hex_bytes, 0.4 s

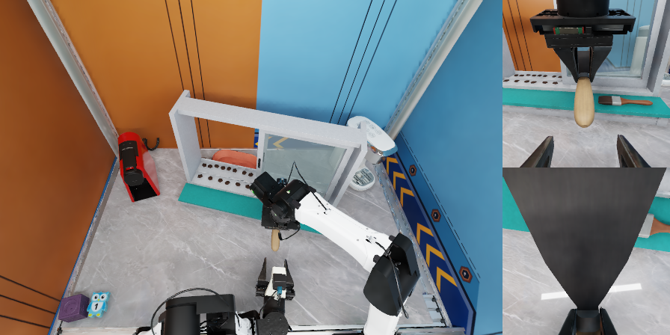R 102 749 377, 2 96 27, 100 1 -9, 20. L 94 769 257, 9 -1 100, 100 2 -9, 54. Camera 901, 3 78 62, 100 -3 0

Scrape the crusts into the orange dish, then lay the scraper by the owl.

80380380A7F3805803FFF8008008008008008006DF
